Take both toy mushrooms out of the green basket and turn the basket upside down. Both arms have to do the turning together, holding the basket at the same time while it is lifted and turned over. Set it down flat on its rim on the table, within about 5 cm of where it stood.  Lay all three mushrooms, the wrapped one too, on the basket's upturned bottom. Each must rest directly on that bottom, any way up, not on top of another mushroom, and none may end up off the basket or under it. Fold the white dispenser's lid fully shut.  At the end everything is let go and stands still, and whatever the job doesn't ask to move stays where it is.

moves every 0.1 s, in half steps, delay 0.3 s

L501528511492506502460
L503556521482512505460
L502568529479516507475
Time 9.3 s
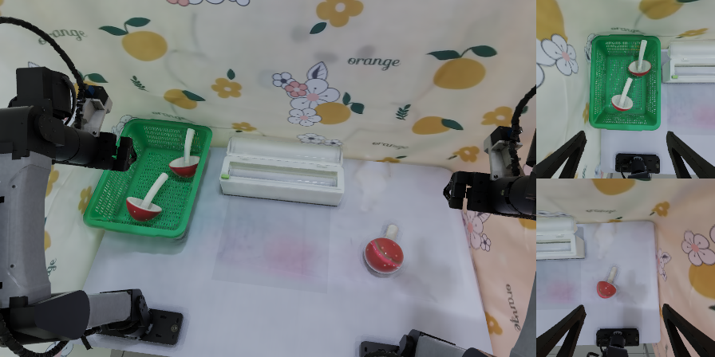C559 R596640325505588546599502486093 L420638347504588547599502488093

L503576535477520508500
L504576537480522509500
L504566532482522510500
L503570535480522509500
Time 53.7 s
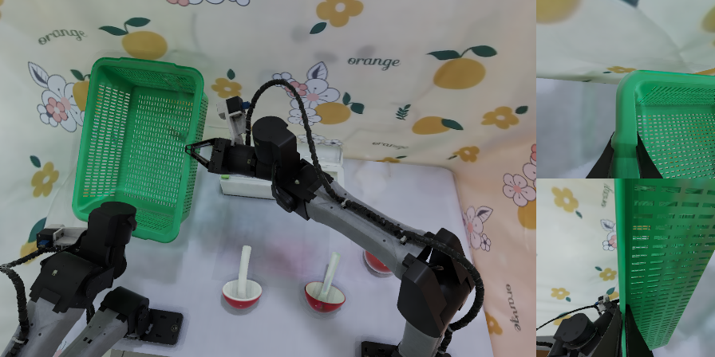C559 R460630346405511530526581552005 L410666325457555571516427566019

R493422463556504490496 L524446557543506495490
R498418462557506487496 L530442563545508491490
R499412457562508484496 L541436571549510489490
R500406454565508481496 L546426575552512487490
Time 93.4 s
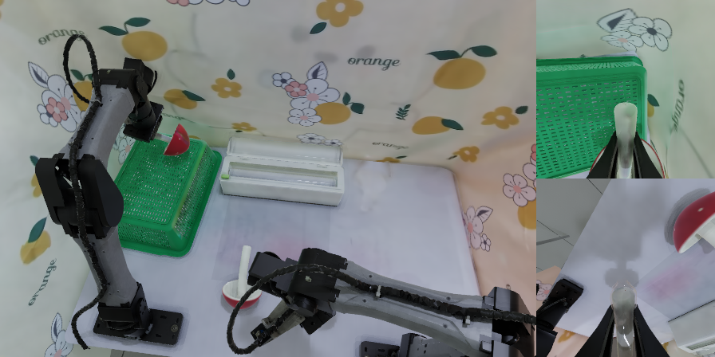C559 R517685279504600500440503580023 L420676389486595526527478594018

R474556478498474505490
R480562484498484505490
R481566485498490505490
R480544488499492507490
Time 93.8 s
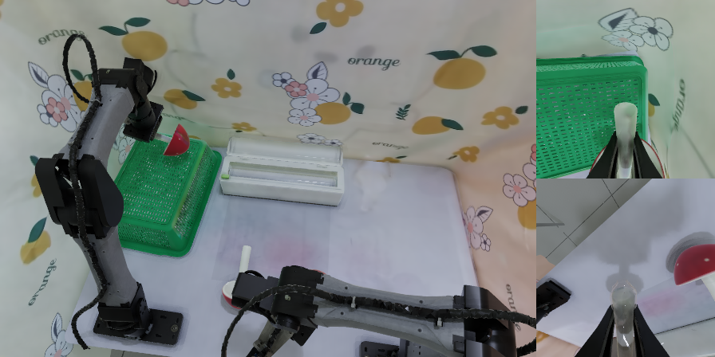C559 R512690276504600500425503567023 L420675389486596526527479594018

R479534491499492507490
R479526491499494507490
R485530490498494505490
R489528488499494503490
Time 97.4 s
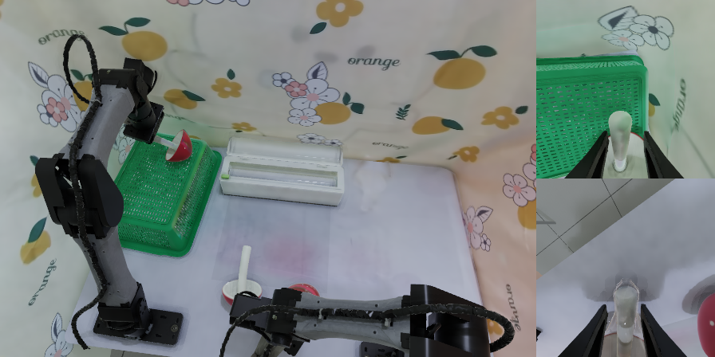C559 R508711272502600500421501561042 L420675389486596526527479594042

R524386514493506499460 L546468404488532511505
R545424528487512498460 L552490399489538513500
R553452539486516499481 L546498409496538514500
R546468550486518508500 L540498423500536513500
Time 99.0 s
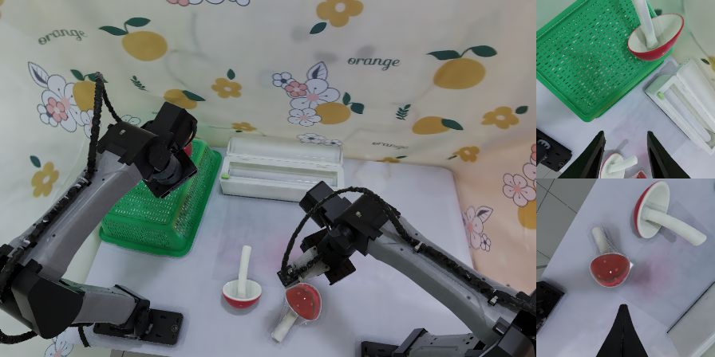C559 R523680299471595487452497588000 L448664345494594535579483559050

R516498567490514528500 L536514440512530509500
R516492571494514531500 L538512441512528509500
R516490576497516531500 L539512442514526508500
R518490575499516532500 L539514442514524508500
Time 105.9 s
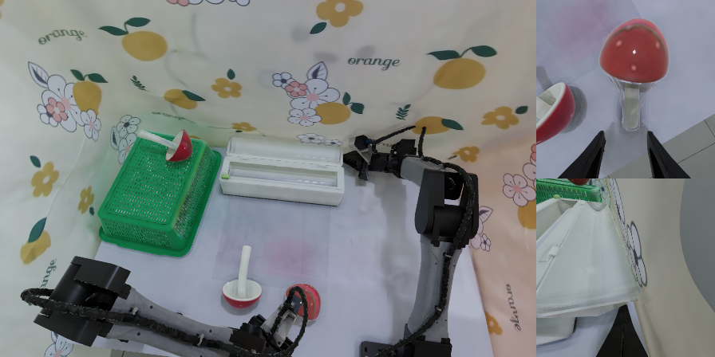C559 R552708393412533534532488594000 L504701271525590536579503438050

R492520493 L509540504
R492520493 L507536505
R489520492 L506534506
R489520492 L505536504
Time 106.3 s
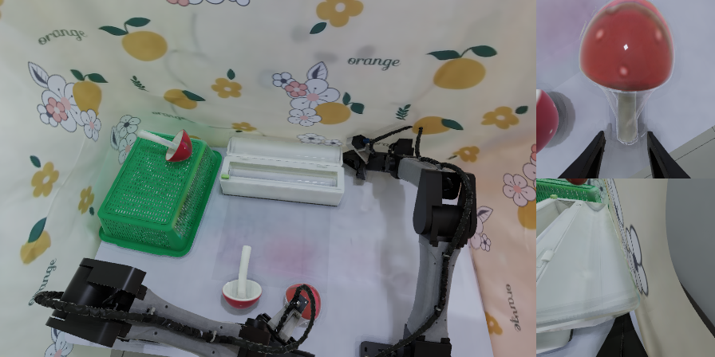C559 R550708394412533535533488594000 L506707272525591532576502435050

R486518492 L503536505
R488518491 L500532504
R488518491 L499524503
R490518490 L498520501
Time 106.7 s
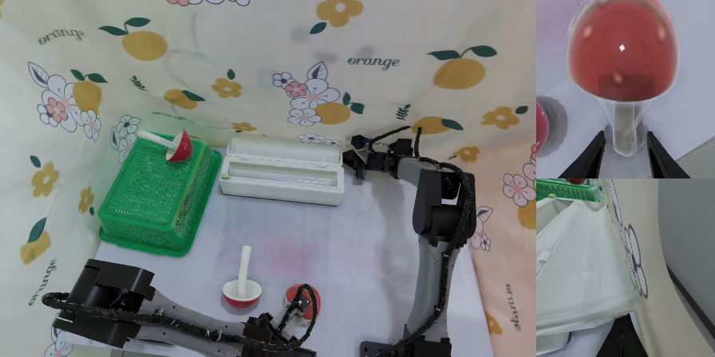C559 R550708394412533535533488594000 L508710273526591532576501435050

R492518489 L496520502497502504460
R492518489 L496520502497502504460
R492518489 L496520502498502505468
R493516490 L494518501498502505478
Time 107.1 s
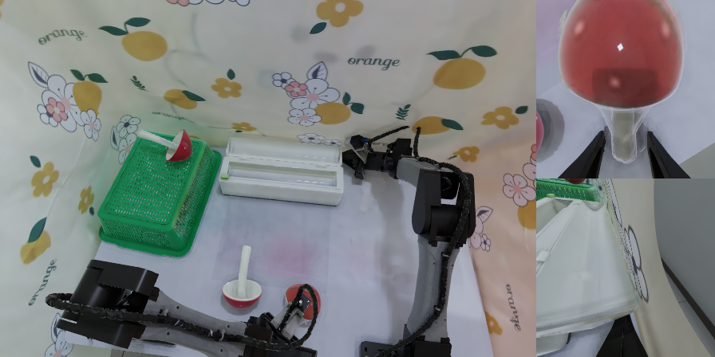C559 R549708395412533535533488594000 L508711273526591532576501435050

R495510496 L491518500498502505478
R499506498 L493518499498502505478
L491518500
L491518500
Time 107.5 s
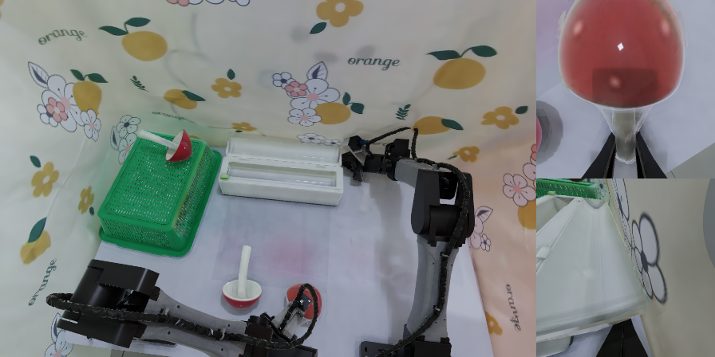C559 R548710393412534535533489594000 L509711273527591531576500435023

L491518500
L491518500
L490518499
L490518499
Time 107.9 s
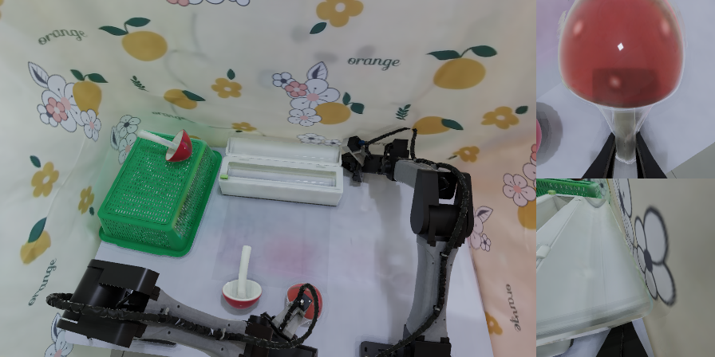C559 R548710393412534534533490594000 L509711273527591531575500434023

L490518499
L490518499
R503496496 L490488499
R502492495 L490458499
R502488492 L490428499
R503482496 L495426498
R502472499505502502500 L497408506500496496490
R503462501506502503500 L491402512501492497490
R503454501509500504500 L486392517501490497490
R503452501508500502500 L488412516501490497490
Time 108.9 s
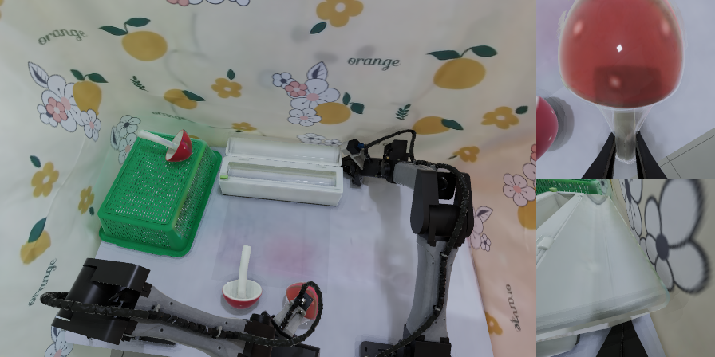C559 R548712391412534533533493594000 L508707273524592530575503434023

R503446501509500504500 L472424531501480497490
R503438501510500506500 L455436547502470499490
R502434504511500508500 L450436555501464497490
R503424505514498508500 L448434560502460495490
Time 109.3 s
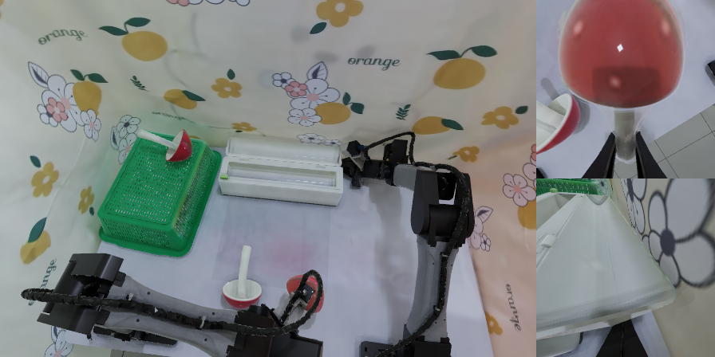C559 R548713390412534534534494594000 L507694274524592531577502436023

R504418507516498509500 L446438564502456492490
R504420507516498509500 L453448555503462494490
R504416507517498511500 L448450560503460494490
R502414508516498512500 L443452563504458495490
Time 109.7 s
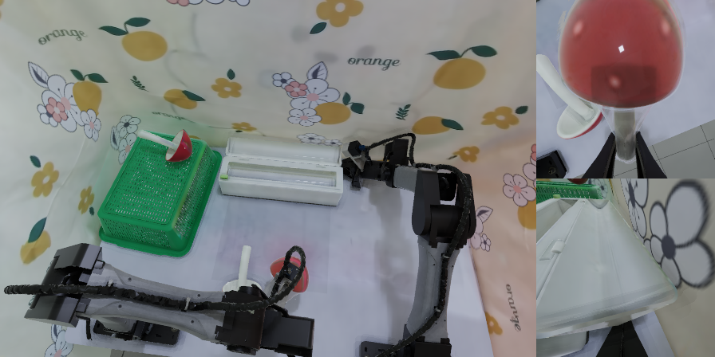C559 R547711389412532534534495594000 L500688282517593533586503449023

R501410506516496512500 L448456560506462494490
R501400506517496511500 L444454560507460496490
R502394504518496508500 L440456562507460496490
R503398501517496507500 L447458558507462496490
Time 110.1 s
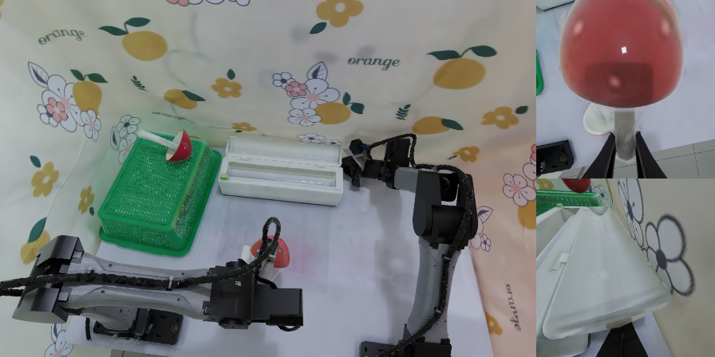C559 R547709389411529535535496593000 L493684291511593535594502466023

R501398497519496506500 L444454560507462496490
R502402492516496505500 L442454561507460496490
R501412490514496504500 L449454557507464496490
R501414486514496504500 L446452559509462495490
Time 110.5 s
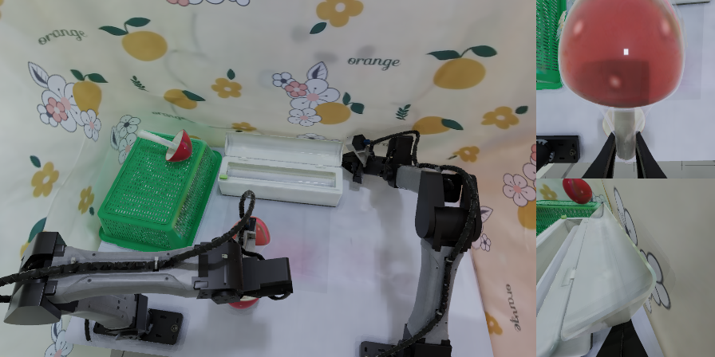C559 R547703390410526536536495593000 L486681300503593536599502485023

R501416481511496503500 L444452560510460497490
R501424481510496501500 L448456555510464497490
R501426477510496501500 L445456557510464497490
R501432472510496501500 L441458559510462497490
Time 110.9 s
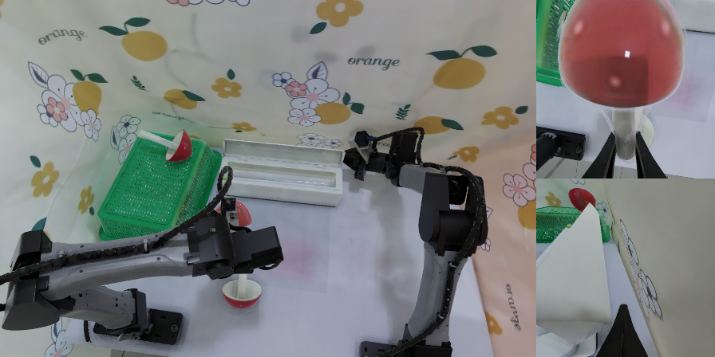C559 R547697388410525536536493593000 L478678309496593536600503504023

R501442472508498502500 L447460554510466497490
R501442472510498501500 L445460555510464497490
R502440470510498501500 L443460558509462500490
R502440474512498500500 L449462553509466500490
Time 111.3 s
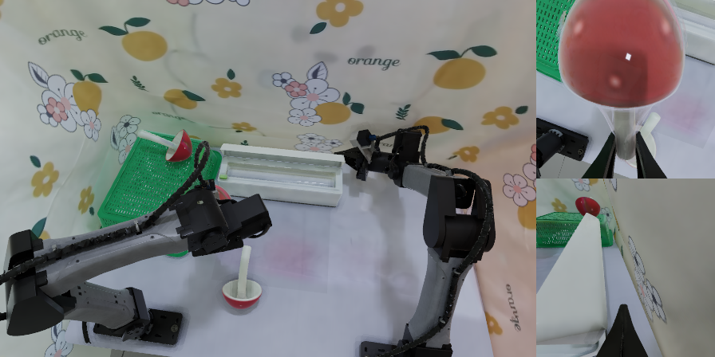C559 R546692385410524535535494593000 L470675319489593534597503524023

R502442474512498500500 L448466555507464501490
R501446472512498500500 L445472557506464503490
R502454474512498500500 L450474550506468503490
R502452474513498500500 L446474552506464503490
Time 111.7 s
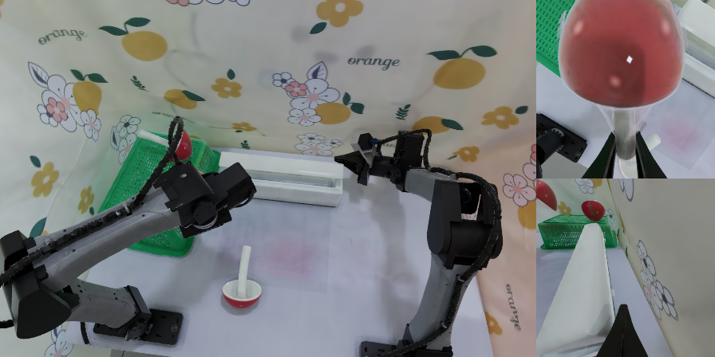C559 R546690380410524535535495594000 L462672328484593533591501542023

R502450474514498501500 L444472556506462503490
R501452477514498501500 L450472550508466502490
R503456485513498500500 L445472553508464502490
R503460494512498500500 L443472554506462503490
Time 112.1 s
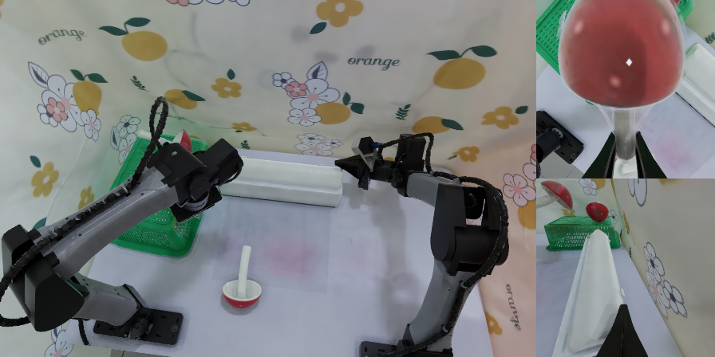C559 R545689376409524535535495594000 L455671336478593529582502557023

R504462498512498500500 L452472549506468503490
R504462498512498500500 L446476552506464506490
R504462498512498500500 L444478551506462506490
R504462498512498500500 L450476546506466506490
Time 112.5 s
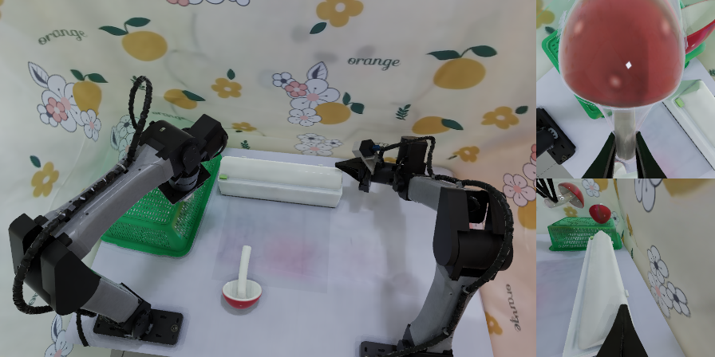C559 R545687374409524535535494594000 L447669346473593525570501572023

R527448492509498500500 L448500542506468506490
R550440487507500501500 L453520535506472506490
R560444485 L459528534506476506490
R559450470502500499540 L468550529506482506490
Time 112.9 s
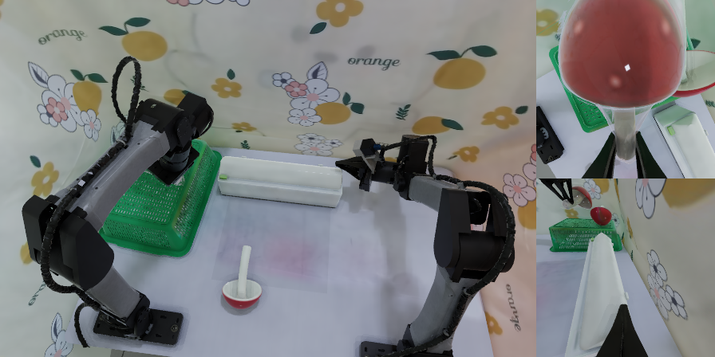C559 R545685373409523535534492594000 L440669355469593519556501583023

R551460452500496500540 L477566521506490506490
R540468444498496501540 L484564516507494505490
R544470438498496501522 L489536517509496504490
R540472435498496501513 L493508520511496503490
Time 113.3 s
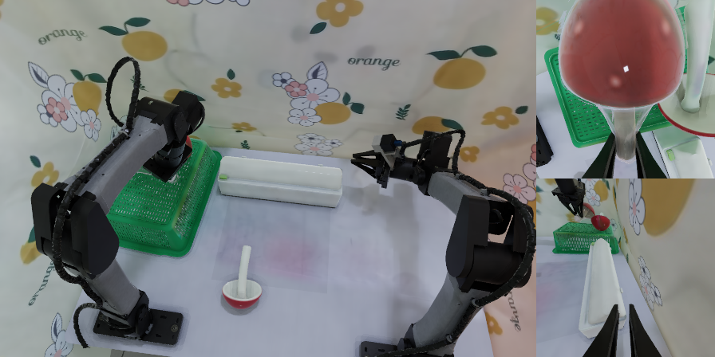C559 R554677372410522538536489593015 L435675359467593515548503588023

R538472436 L495492516511498503490
R523478451 L493492508507498505490
R517480456497494504500 L491492505505498504490
R512482459497494504500 L491492500503496505490
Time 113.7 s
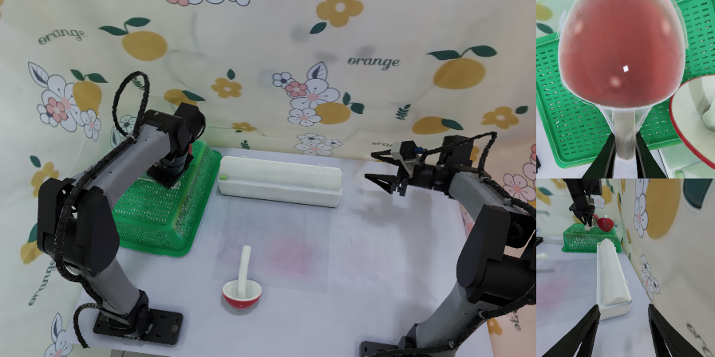C559 R562672364410522538536488593059 L434684359466593515546503589023

R514482463 L491492500503498505490
R516488466496498505500 L493492499
R512492471493498504500 L495494498
R510492476493498504500 L496494497
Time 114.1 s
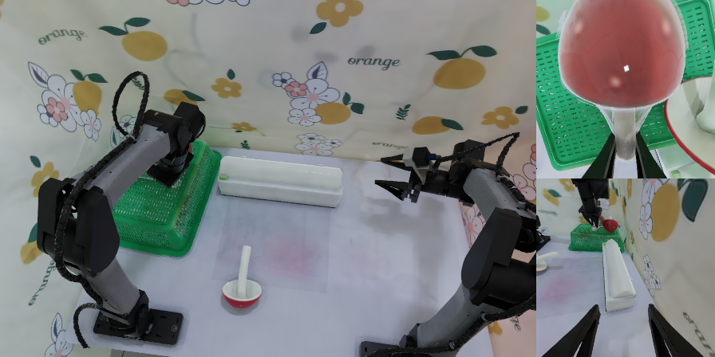C559 R566669357410523537534486593059 L434684361466592517546501589023

R509492479494498506500 L499496498
R510496481494498506500 L499496498
R510498481491500505500 L501496497
R508502486489500506500 L501496497
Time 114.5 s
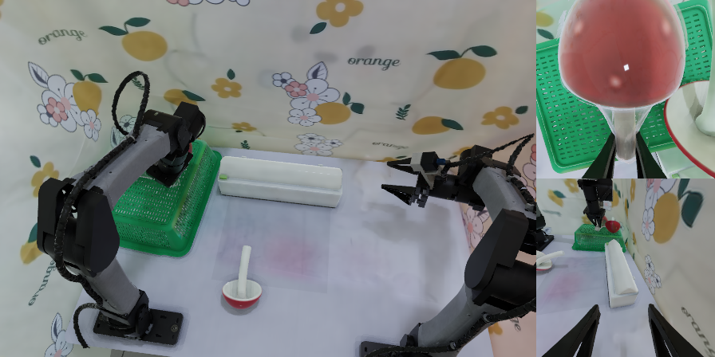C559 R569667353410523537534485593059 L433683361464592517546501589023

R504504491489500506500 L501496497500500500520
R502504495489500506500 L502496499500500500520
R502506499489500506500 L500496500502500499518
R502506499489500506500
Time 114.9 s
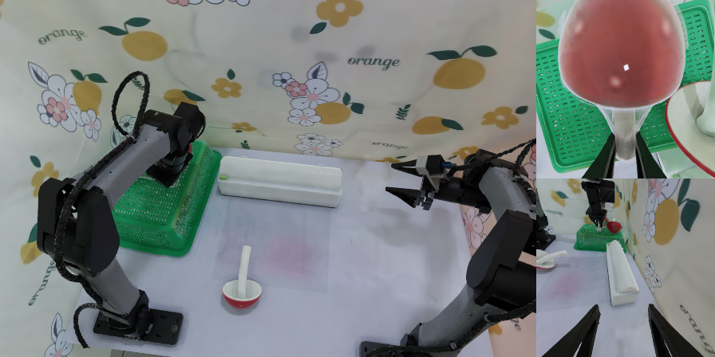C559 R570666351410522537534484593059 L433683361464592517545501589024

R502506499489500506500
R502506499491500505500
R502504499493500504500
hold
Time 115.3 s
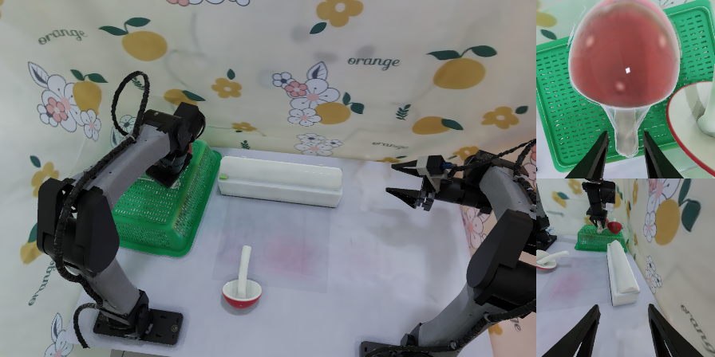C559 R570666350409522536533485593059 L433683360463592517545502589042

hold
hold
hold
hold
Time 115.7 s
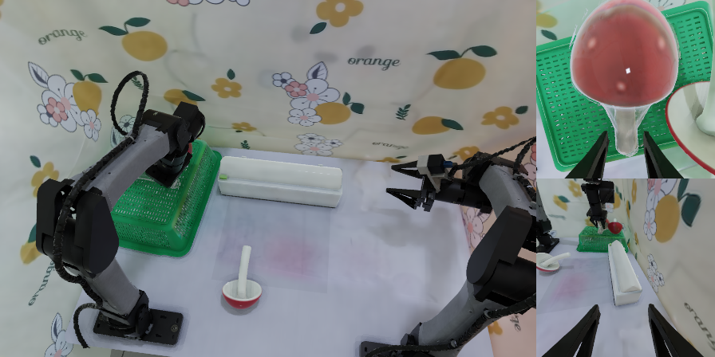C559 R570666350409522535534489593059 L433683360464592517545501589042

L503458501
L503414501
L516392484499510498508
L528400460493520499508
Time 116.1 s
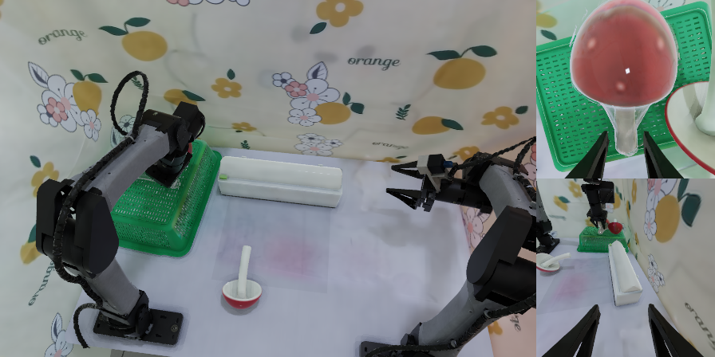C559 R570666350409522535534489594059 L433683360464592517545501589042

L539456424484532500505
L553494414479542500500
L544512430481536499500
L545524437483538498500
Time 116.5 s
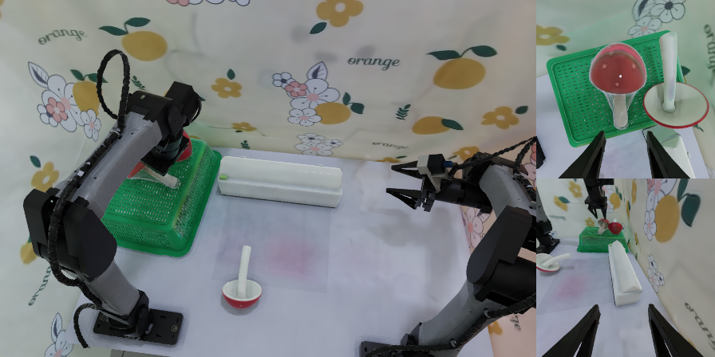C559 R570666350409522535534489594059 L435667360466591523548495587049

L552528440485540497500
L549526448489536497500
L555520450490538494500
L557522446492538493500
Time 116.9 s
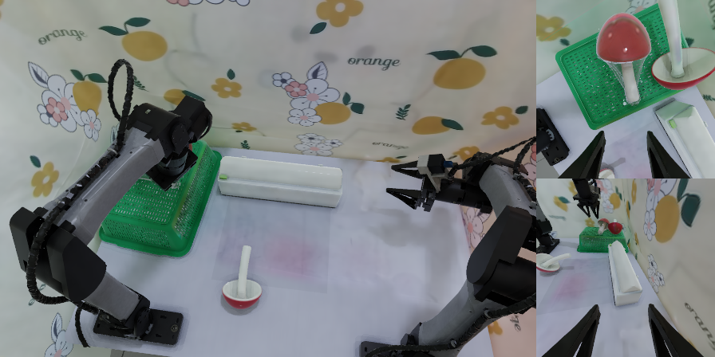C559 R570666350409522535534489594059 L442667350470592524563501578050

L550522454491534496500
L554524448490536494500
L557524446490538494500
L548522451491534496500
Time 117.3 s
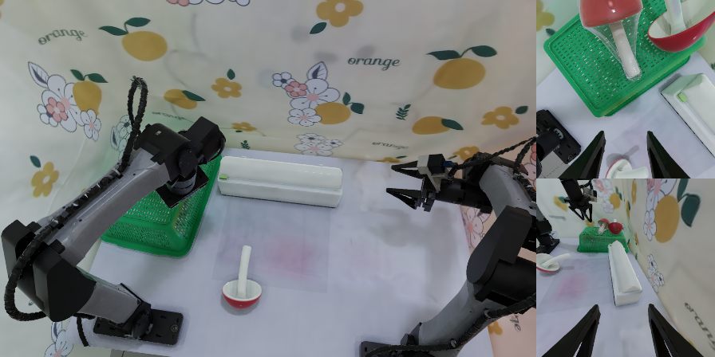C559 R570666350409522535534489594059 L448669342475593525575502566050

L553522446491536496500
L555522445491538496500
L548522451491534496500
L553522446489536497500
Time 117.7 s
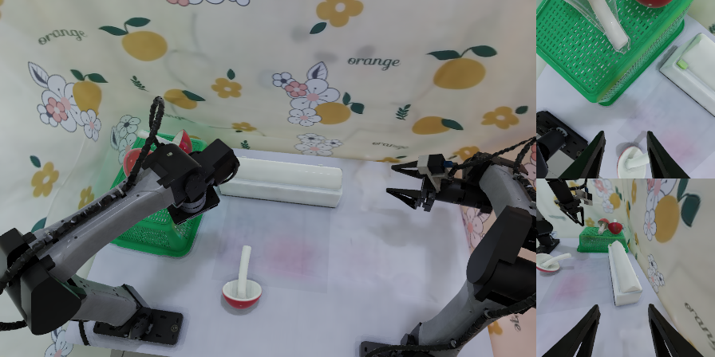C559 R570666350409522535534489594059 L456672333481594527586503551050

L555524443489538497500
L547522449489534497500
L550524445489536497500
L554524441489538497500
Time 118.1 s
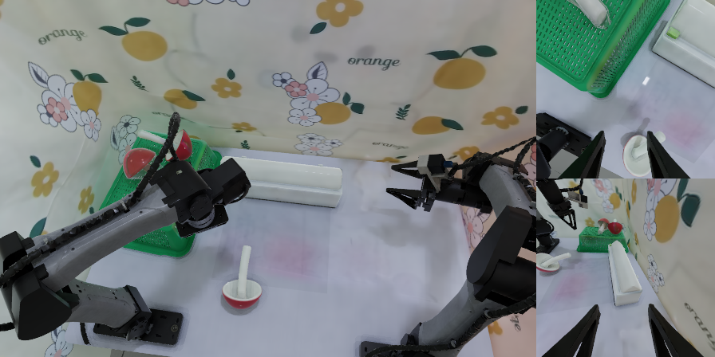C559 R570666350409522535534489594059 L463674325487595527594503535050

L547522447490532499500
L547522445489534497500
L544522451490532499500
L545524448490532499500
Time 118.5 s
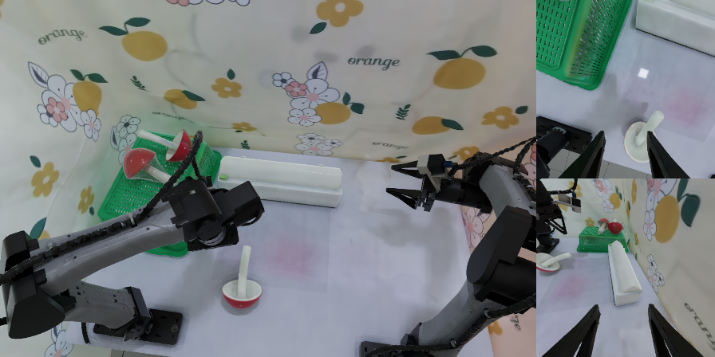C559 R570666350409522535534489594059 L471677317493596526599503517050

L535520460491524500500
L528520467491520500500
L525522471492518502500
L526524468490520503500
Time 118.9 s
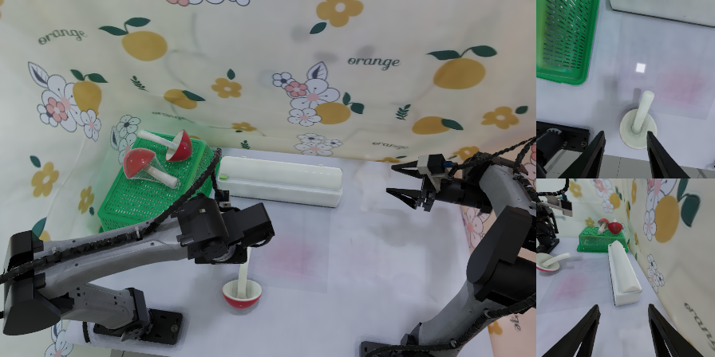C559 R570666350409522535534489594059 L477678310499597525600501502050

L525524471491518505500
L522522474491516505500
L521520475493516504500
L519518476493516504500
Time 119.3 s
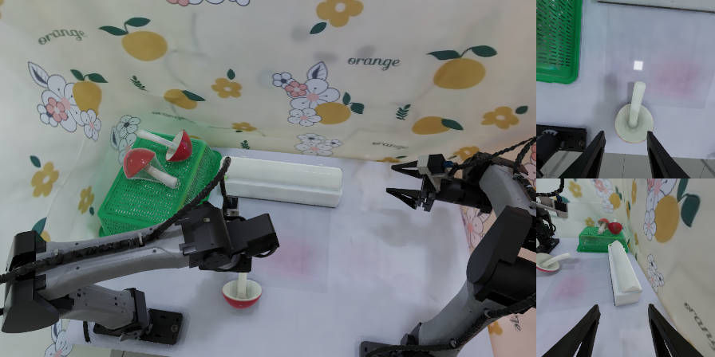C559 R570666350409522535534489594059 L480679306501597524600500494050

L519518476493516504500
L515520478493514504500
L513518482493510504500
L508516486493508504500
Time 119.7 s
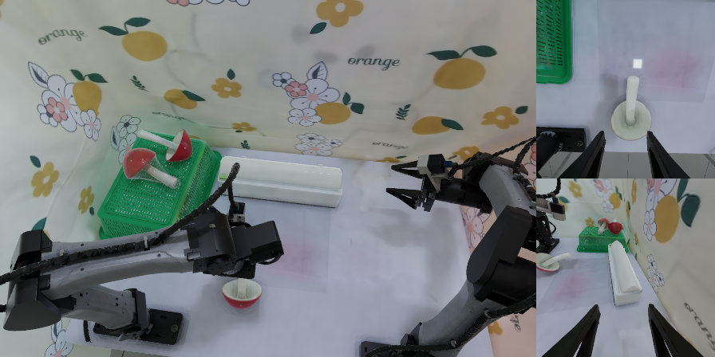C559 R570666350409522535534489594059 L482680304503597523599500489050

L507516487493506504500
L507516487493506504500
L506516490494506506500
L504514491496506505500
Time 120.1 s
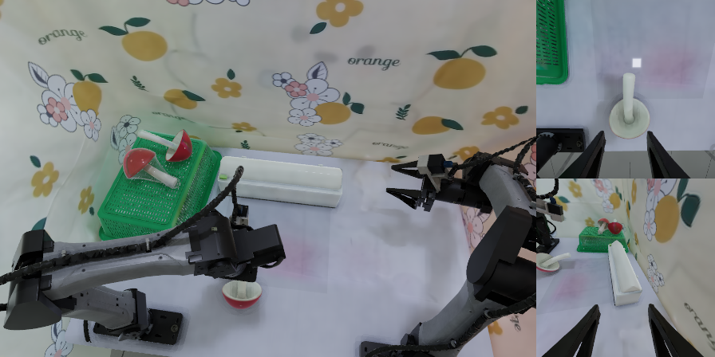C559 R570666350409522535534489594059 L483680303504597523599499486050

L503510494
L500504496
hold
hold
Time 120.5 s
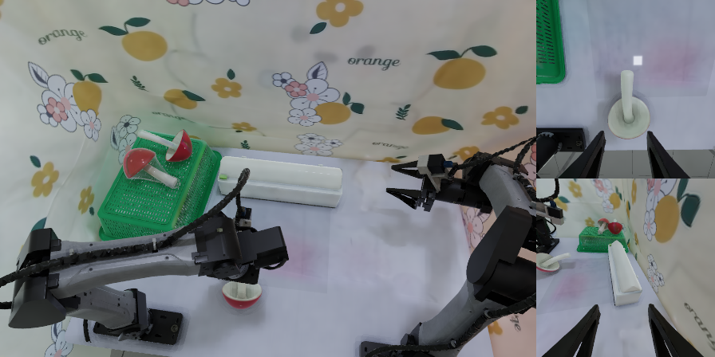C559 R570666350409522535534489594059 L484682302502598520599501484050

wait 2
L501514502485498501500
L501530506471498505500
L503556505464498506500
L503568505468498504500
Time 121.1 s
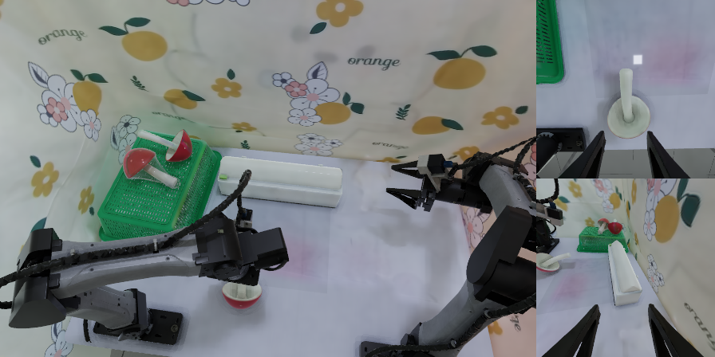C559 R570666350409522535534489594059 L484683301502598520599501483050

L505564497475502500500
L507554496485502497500
L512542500493502495500
L511534503497500495500
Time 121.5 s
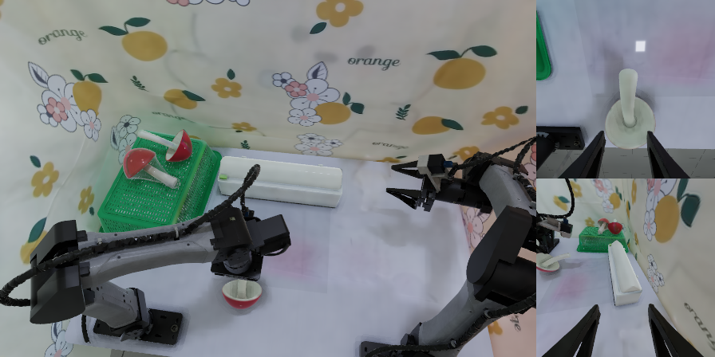C559 R570666350409522535534489594059 L483692302498600504599503485050

L510528506
L508522507
L506520506
L504520507
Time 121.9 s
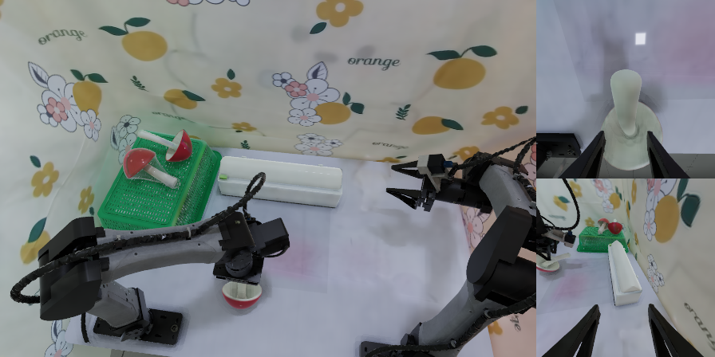C559 R570666350409522535534489594059 L484699301498600500599502483050

L503520505
L503520505
L501514506
L500508504
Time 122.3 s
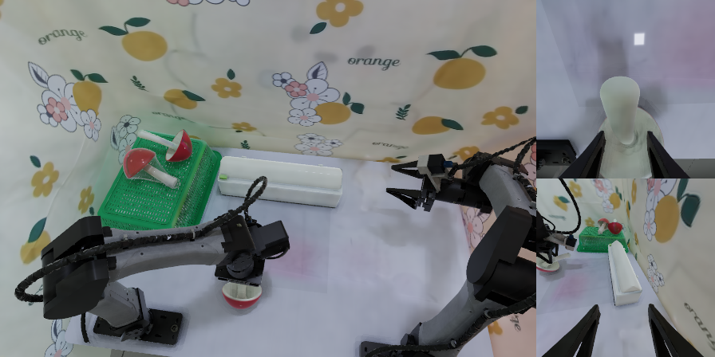C559 R570666350409522535534489594059 L484702301499600500599501483050

L500504504499498498460
L500502504499498498460
L498502505497498499469
L497502504498496501482
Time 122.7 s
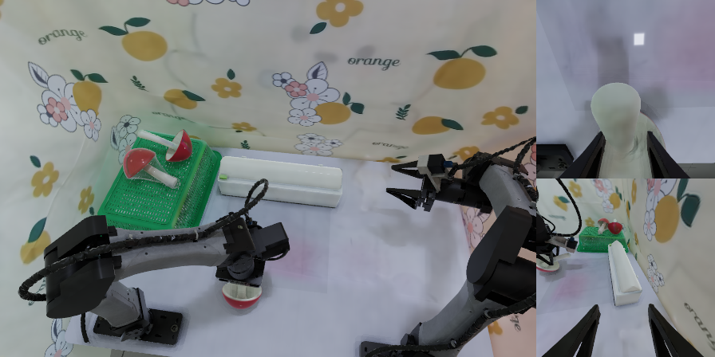C559 R570666350409522535534489594059 L484704301499600500598501483041

L497500504500496500482
L498500501500498500482
hold
hold
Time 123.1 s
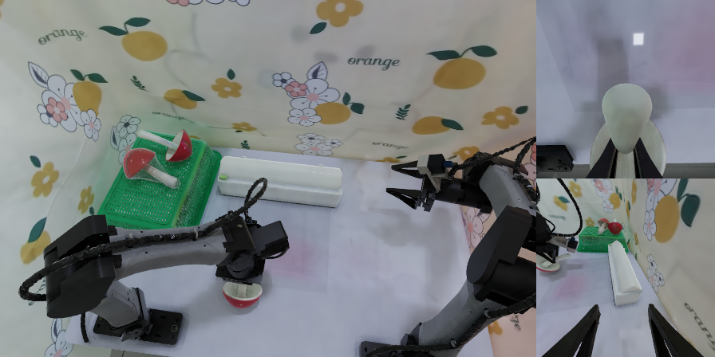C559 R570666350409522535534489594059 L484704302500600499599500483019

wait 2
L498454501
L496408502
L476380515500484500490
L458370527503470496490
L426402531502456499490
L413432529499450503490
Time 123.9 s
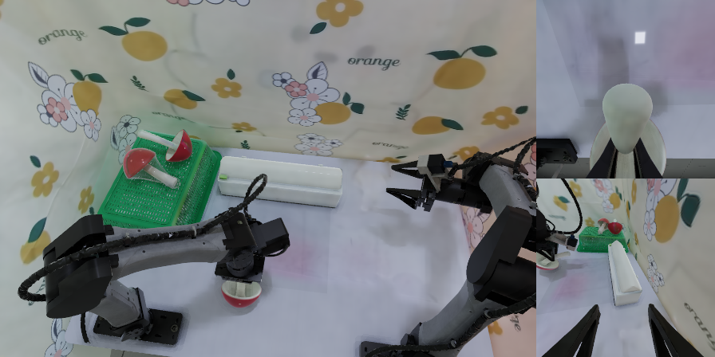C559 R570666350409522535534489593059 L485699302499600499599500484019

L414452531497448504490
L420458532499448503490
L422460533500450500490
L425458534502450499490
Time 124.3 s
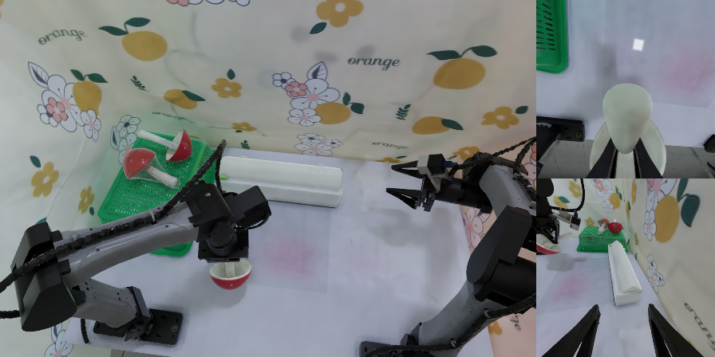C559 R570666350409522535534489593059 L476685309503600501600497506019

L425458534504450498490
L428458535504450498490
L430456538505450497490
L431452540505450497490
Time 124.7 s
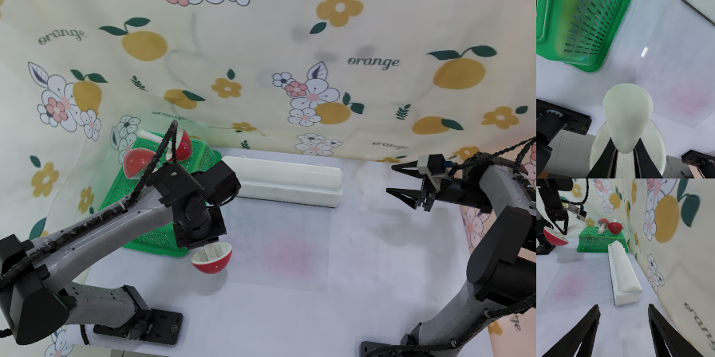C559 R570666350409522535534489593059 L465681316502600501595498531019

L432452539505452497490
L431452537505452497490
L431454537505452497490
L431458537505452497490
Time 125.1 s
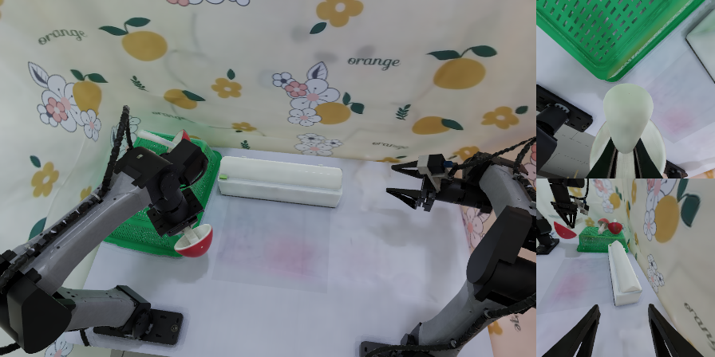C559 R570666350409522535534489593059 L452677323502600502582497557019

L434460538504452498490
L434462538504452498490
L435462540504452498490
L435462540504452498490
